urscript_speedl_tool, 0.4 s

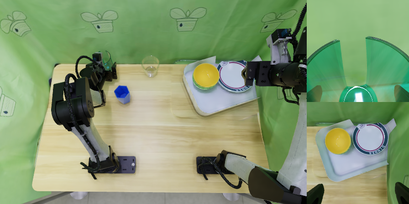R 325 507 258, 1 87 49, 100 -1 0, 94. L -247 784 455, 10 34 93, 99 -1 -11, 94. Camera 830, -1 95 31, 100 1 0

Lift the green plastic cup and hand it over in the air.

speedl(in_tool([0.000, 0.000, 0.000, 0.00, 0.00, 0.00]), a=5) # right
rq_move(0) # right
speedl(in_tool([-0.002, 0.000, -0.001, 0.00, 0.00, 0.00]), a=5) # left
rq_move(0) # left
